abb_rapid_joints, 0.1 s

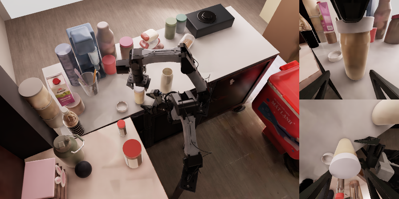R joints 16 119 114 -88 -3 103, 368 -108 143, -7 4 -100, -100 -4 7, 75. L joints -61 134 47 79 -56 -2, 335 -101 42, 99 -9 -7, -9 -99 -8, 91. Camera 125 590 1209, 14 -51 -85, -96 -26 0
T_ROB_R: MoveAbsJ [15.7,119.1,114.0,-88.1,-3.5,103.0], vmax, fine, tool0;
T_ROB_R: g_MoveTo 74.9;
T_ROB_L: MoveAbsJ [-61.4,134.0,47.0,79.4,-55.9,-1.6], vmax, fine, tool0;
T_ROB_L: g_MoveTo 91.5;

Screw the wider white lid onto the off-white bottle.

T_ROB_R: MoveAbsJ [15.0,116.4,120.4,-91.3,-1.3,101.0], vmax, fine, tool0;
T_ROB_R: g_MoveTo 91.8;
T_ROB_L: MoveAbsJ [-66.0,127.4,42.2,75.1,-57.9,-7.9], vmax, fine, tool0;
T_ROB_L: g_MoveTo 92.1;
